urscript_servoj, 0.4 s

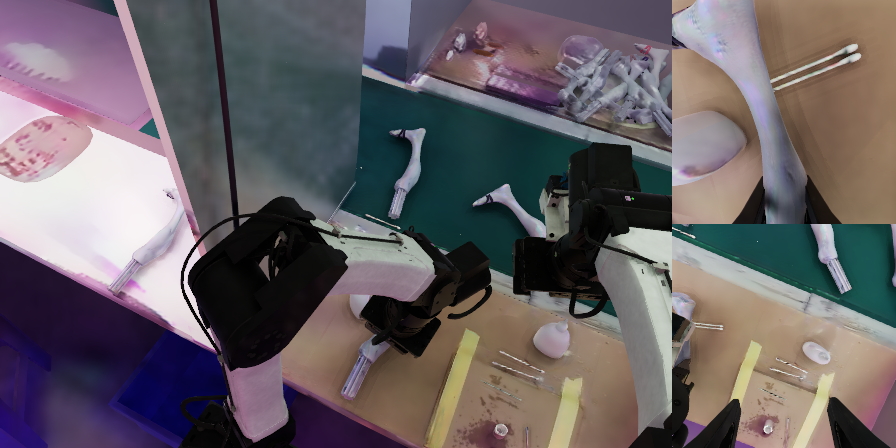R joints 19 88 82 -63 -1 -3, 328 -73 194, 33 14 -93, 38 -92 0, 65. L joints -30 93 51 -48 -18 -23, 251 106 30, 16 26 -95, -9 -96 -28, 25. Camera -161 -20 809, 56 29 -77, 46 -89 0
servoj([0.3296, 1.5349, 1.4375, -1.1038, -0.0202, -0.0586]) # right
rq_move(79) # right
servoj([-0.5198, 1.6194, 0.8921, -0.8306, -0.3092, -0.4026]) # left
rq_move(187) # left

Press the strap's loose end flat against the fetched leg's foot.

servoj([0.3265, 1.5370, 1.4405, -1.1133, -0.0198, -0.0590]) # right
rq_move(77) # right
servoj([-0.5217, 1.6246, 0.8757, -0.8157, -0.2966, -0.3808]) # left
rq_move(255) # left
